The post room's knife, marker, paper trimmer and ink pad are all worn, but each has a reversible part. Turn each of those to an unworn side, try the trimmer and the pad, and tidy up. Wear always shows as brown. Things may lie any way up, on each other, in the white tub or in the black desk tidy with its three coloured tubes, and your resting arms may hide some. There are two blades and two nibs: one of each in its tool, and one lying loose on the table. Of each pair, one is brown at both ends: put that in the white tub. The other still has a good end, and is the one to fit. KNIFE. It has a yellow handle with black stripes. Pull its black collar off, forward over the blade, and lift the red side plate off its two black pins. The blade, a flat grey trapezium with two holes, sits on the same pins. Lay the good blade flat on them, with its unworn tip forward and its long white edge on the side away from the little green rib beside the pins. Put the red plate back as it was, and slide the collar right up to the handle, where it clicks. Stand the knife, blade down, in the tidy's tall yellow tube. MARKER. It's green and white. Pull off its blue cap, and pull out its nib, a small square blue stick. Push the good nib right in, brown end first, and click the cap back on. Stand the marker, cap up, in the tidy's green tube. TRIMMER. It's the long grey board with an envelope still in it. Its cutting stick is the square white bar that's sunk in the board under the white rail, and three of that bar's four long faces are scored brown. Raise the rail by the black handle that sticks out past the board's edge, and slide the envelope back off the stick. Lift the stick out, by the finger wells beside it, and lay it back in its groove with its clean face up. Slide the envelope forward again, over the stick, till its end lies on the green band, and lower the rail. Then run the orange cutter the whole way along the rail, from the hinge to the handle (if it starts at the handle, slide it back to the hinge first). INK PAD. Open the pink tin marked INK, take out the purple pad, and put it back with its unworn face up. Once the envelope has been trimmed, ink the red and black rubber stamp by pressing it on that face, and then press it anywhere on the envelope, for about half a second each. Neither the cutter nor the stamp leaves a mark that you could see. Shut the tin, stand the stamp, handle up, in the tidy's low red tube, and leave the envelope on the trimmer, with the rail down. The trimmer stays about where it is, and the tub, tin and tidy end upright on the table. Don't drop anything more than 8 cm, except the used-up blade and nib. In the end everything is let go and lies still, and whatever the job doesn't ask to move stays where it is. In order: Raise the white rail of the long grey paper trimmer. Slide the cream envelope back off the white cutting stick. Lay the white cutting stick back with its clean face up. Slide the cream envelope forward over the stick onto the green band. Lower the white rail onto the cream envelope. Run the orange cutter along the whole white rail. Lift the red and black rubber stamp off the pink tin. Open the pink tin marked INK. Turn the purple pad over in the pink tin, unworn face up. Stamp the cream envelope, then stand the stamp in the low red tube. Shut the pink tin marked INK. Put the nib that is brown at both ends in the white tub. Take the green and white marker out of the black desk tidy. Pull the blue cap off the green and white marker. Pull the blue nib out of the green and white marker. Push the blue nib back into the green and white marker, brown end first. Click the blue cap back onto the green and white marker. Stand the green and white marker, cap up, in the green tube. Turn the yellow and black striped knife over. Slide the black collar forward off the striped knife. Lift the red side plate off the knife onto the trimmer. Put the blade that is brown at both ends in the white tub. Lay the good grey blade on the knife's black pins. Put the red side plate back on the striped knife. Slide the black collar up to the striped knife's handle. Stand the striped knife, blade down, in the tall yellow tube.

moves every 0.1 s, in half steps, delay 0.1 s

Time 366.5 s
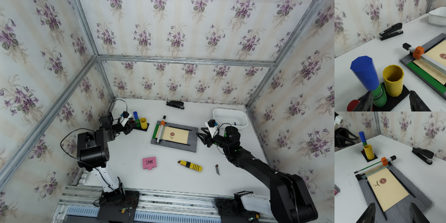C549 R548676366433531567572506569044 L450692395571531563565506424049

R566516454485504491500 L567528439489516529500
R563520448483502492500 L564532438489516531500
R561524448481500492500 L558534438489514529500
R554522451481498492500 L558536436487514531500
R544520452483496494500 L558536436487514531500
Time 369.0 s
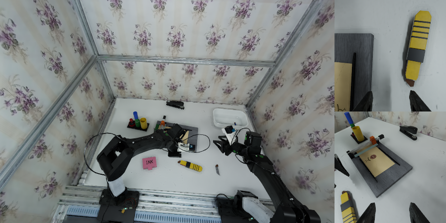C549 R570679354442546567578509562044 L524704344544589504483513402049

L530526453493510537500
L524526460493508535500
L509524469495504531500
L500522474495502529500
L496520478496502526500
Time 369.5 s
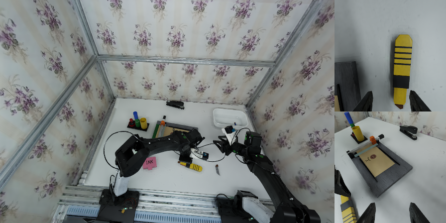C549 R570679354442546567578509562044 L535706335532595498471507405049

L496518482498502522500
L495518484498500520500
L491518485498500520500
L493516487498500518500
L493518489500500518500
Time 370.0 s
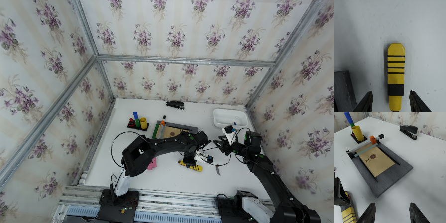C549 R570679354442546567578509562044 L539707332525597495467504406049

L491516489500500518500
L489516491500500516500
L485516495499498514500
L482514498499496514500
L482514500501496512500
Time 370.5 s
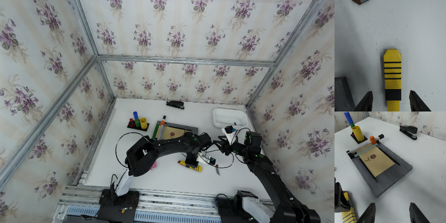C549 R570679354442546567578509562044 L541707330522597494464502407049

L482514500501496512500
L482514500501496512500
L482514500501496512500
L486512501501496510500
L490508501501498506500
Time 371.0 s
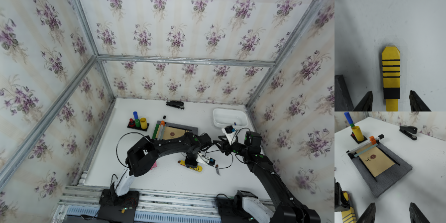C549 R570679354442546567578509562044 L539708330519598494465501406049

L496502500
hold
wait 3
L504520502
L506542501
L506556501
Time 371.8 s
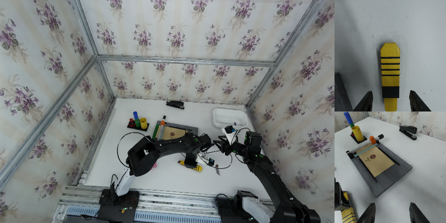C549 R570679354442546567578509562044 L539709331517598495466501406049

L502566500
L500556500
L502544500
L502526502
L502518500
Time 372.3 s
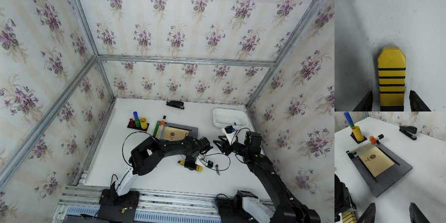C549 R570679354442546567578509562044 L539718331516598494466500406049

L500514498
L496514498
L496514496
L494516497
L494514497498500502494
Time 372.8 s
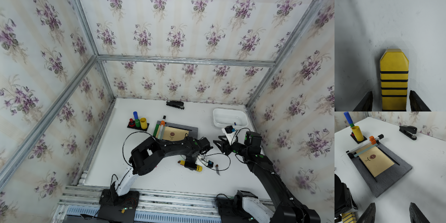C549 R570679354442546567578509562044 L540719331517598495466501406049

L496508498498500502494
L500504500500500500488
L500500500500500500488
L500498500500500500488
L500498500500500500488
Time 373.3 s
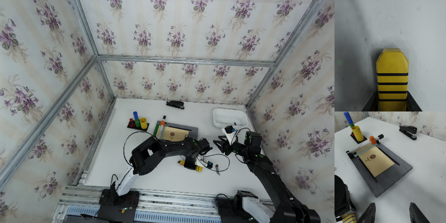C549 R570679354442546567578509562044 L539720331517598494466500406033

L500498500500500500488
L500498500500500500488
L500498500500500500494
L500498500500500500494
L500488500500500500494
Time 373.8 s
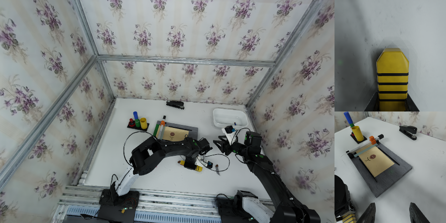C549 R570679354442546567578509562044 L539720331517598494466500406030

L500476500500500500504
L500458500
L502438500
L506440501
L508448503501500494500
L508458503503500494500
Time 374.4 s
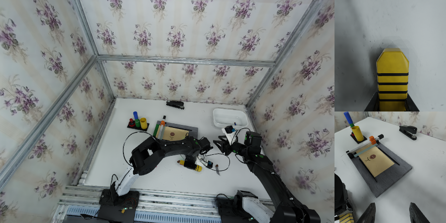C549 R570679354442546567578509562044 L538718330514599493466498406030

L508460503503500492500
L513458505503498492500
L513458505503500490500
L513460505503500490500
L511468505503500492500
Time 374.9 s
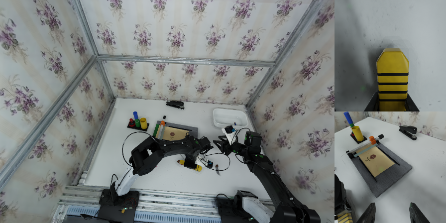C549 R570679354442546567578509562044 L538716330514599493466498406030

L508482503
hold
L498508498
L498508498
L498508498
L498508498
L498508498
L498508498
L498508498
L498508498
L498508498
R496496502491502513506 L503496514509504489500
R491494507480506526506 L507484529520510478500
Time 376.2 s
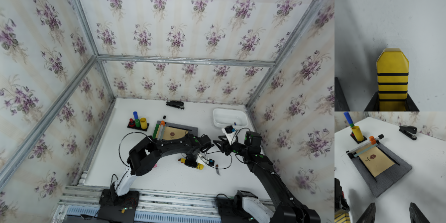C549 R570679354442546567578509561045 L539712331518598495466501406030

R487490509473508537500 L512466541529514467500
R481480510472506543500 L524440560538518456500
R479474510470506545500 L535426573543518450500
R479474510470506547500 L539428577545518447500
R479474510469508549500 L537436575545518449500
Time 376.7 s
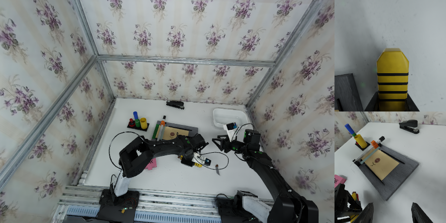C549 R569679356437546563578535552049 L539709335533594504460518410030

R479476508469508549500 L537438573545518449500
R479474510469508549500 L539432573547520449500
R479472510471506549500 L543422572547520447500
R477470510471506549500 L545416570547522443500
R477470510471506549500 L545410568547522443500
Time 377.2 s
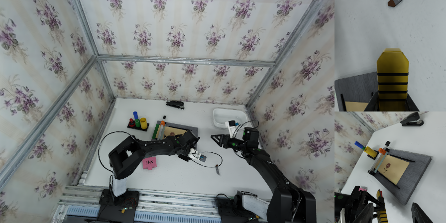C549 R566678358430540560568565536049 L540705345555582518458545421030

R477470512471506549500 L542410566549522443500
R477470512471506549500 L542406564549522441500
R479472510470506547500 L540402562551522441500
R477474508468506547500 L540396560551522441500
R474480506468504547500 L538394561551522441500
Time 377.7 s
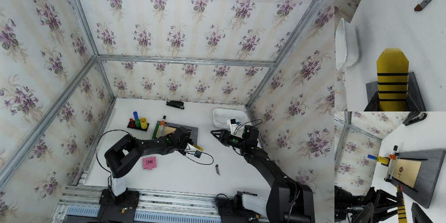C549 R565674362426531559549586516049 L543698355575561525465569437030

R472484505467504549500 L536400559551522441500
R472488503467504549500 L531412555549522443500
R474486502466504547500 L527426552547522447500
R478486500477502534500 L523426548547522447500
R484488498488498521500 L520420546549522447500
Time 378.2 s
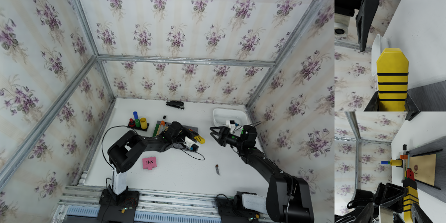C549 R562672364422522559523597495049 L547688365591532525481588457030

R485494493495496513500 L517424533542516456500
R487500491499496506500 L517416531542514458500
R487504491498494504500 L517412531540514458500
R489504491498494502500 L515416535540512458500
R491504493 L507434529531508467500
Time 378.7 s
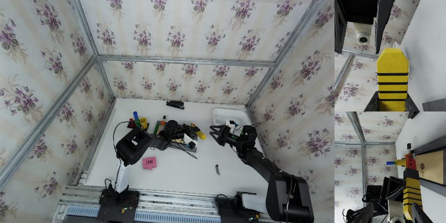C549 R561670364421518559517598491049 L550683371598510519496596473030

R493504495 L502442524527506471500
R496504496 L504444520524504474500
L504446524524504474500
L502450526522502474500
L498454526520502476500
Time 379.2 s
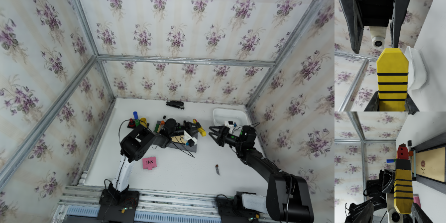C549 R560671364420518557516598491049 L551678373599497513506598483030

L498456526520502476500
L498462520516500480500
L496466516512498483500
L495472513509498487500
L495474513507496489500
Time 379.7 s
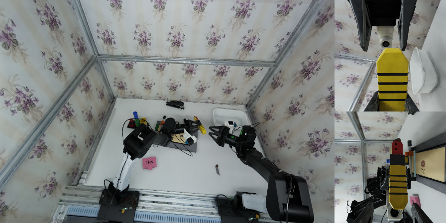C549 R560671364420518557516598491049 L552676375599489510512599489030

L495478515507496489500
L496478516507494489500
L495480515505494491500
L497486512503494494500
L499490508502496496500
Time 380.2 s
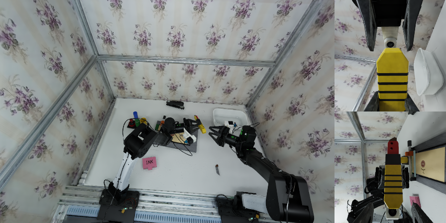C549 R560671364420518557516598491049 L551673376599486509515598491030

L499496506
hold
L500504502
L500504502
L500504500
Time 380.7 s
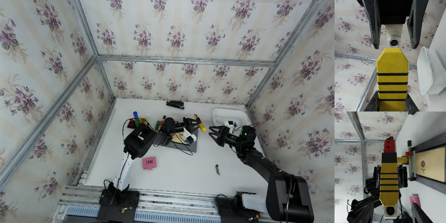C549 R560671364420518557516598492049 L551672377598484511517598493030

L500504500
L500504500
L500504500
L500504500
L500504500
L500504500
R485500507502502500500 L500504500
R473500513 L500504500
R471498517
R478496520502506500500
R484492522504508500500
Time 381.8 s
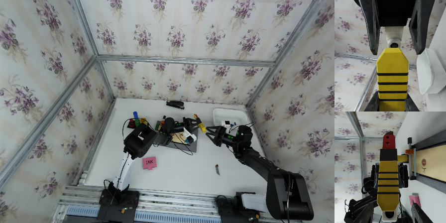C549 R556672364419519556517598491049 L551672377598484511517598492030

R484488522506508499500
R488486521506508501500
R494484521506508501500
R494484521506506501500
R492484521504506502500
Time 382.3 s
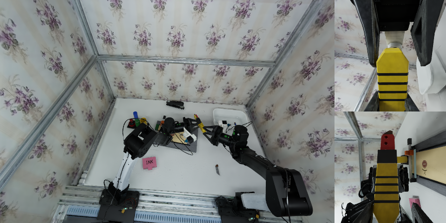C549 R553673366420519557518598491049 L551672377598484511517598492030

R488484521504504502500
R492482519506504501500
R498480516506504501500
R501480514506504503500
R501478512506504503500
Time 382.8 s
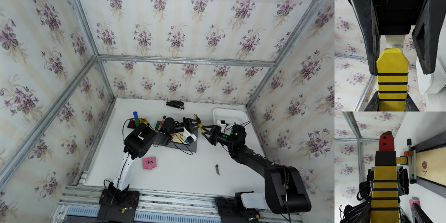C549 R551674367420520557518598491049 L551673377598484511517598492030

R501480512506504501500
R501482512504504502500
R501482510504504502494
R501486506504502502494
R500494502502500502488
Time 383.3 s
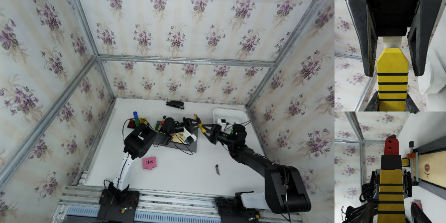C549 R551672368421518559517598492046 L551673377598484511517598492030

R500496500500500500488
R500498500500500500488
R500500500500500500488
R500498500500500500488
R500498500502500500488
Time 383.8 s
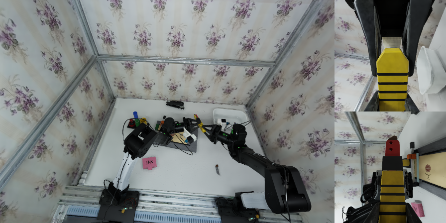C549 R551672369421518559517598492030 L551672377598484511517598492030

R500498500502500500494
R500498500502500500494
R500498500500500500494
R500498500502500500504
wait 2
L500502498500500500521
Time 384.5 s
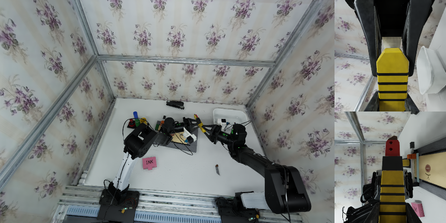C549 R551672369421518559517598492030 L551672377598484511517598492030

L500502498500500500521
L500500500500500500514
hold
hold
hold
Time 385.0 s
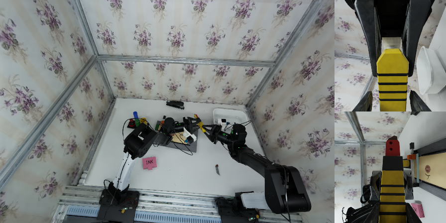C549 R551672369422518560517598493030 L551672377598484511517598492050

L482504498
L465508495
L455510494
L465496495
L471488493
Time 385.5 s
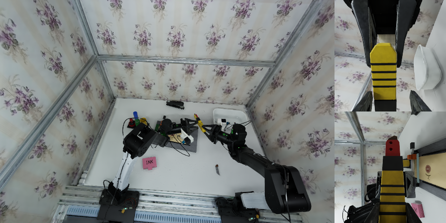C549 R551672369422518559517598493030 L547676377598485511516598491050

L475478490
L475476488
L475472490
L477468492504502496500
L479468492504502496500
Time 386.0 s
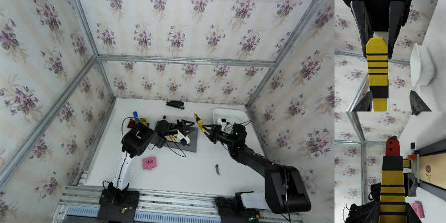C549 R551671369422517560517598493030 L542679376598487512515598491050

L479470492
L483470492
L489470491
L493470493
L495470492
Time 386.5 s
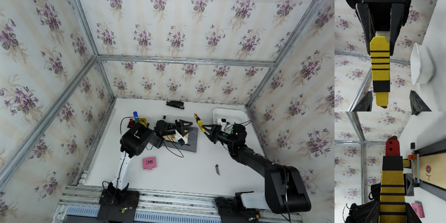C549 R551671369422517560517598493030 L540678376598486511515599491050

L495472494
L495472494
L496474496
L498486498
hold
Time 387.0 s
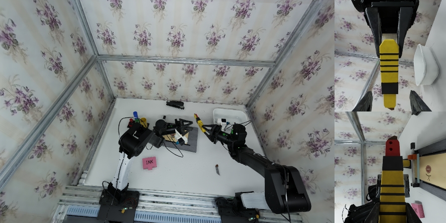C549 R551671369422517560517598493030 L539674375598484510517598492050

L500506500
L500506500
L500504500
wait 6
R498470498
R500440498
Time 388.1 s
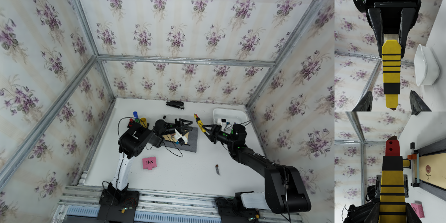C549 R551672369422518559517598493030 L539674375598484510517598492050

R500430500
R500406498510496497500
R499408490511490493500
R499430488507490491500
R498452478513482487500
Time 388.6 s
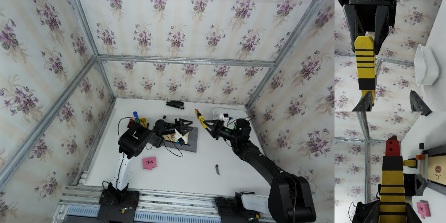C549 R551659368421517558519598498030 L539674375598484510517598492050

R497478470518478480500
R499492464526472475500
R496488462532468475500
R496482460538466474500
R496478456540464474500
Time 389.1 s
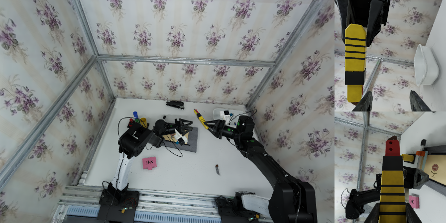C549 R551657364416520550530594513030 L539674375598484510516598492050

R496482454540464474500
R495484452540464474500
R495486452538462474500
R495488450536462474500
R495490450536462474500
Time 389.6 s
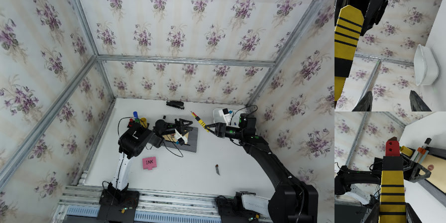C549 R551655358411525538541581542030 L539674375598484510516598492050

R495502450532462475500
R495510450528464477500
R497510450524464478500
R497506448524464478500
R497502448526462477500
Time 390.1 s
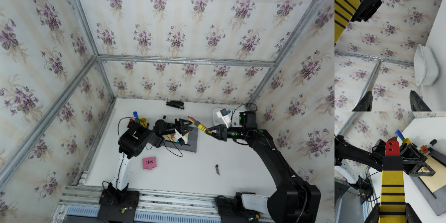C549 R550654351410534527543559568030 L539674375598484510516598492050

R497504448526464477500
R499508446524464476500
R499510448522466476500
R499510448522466474500
R497510446522466474500
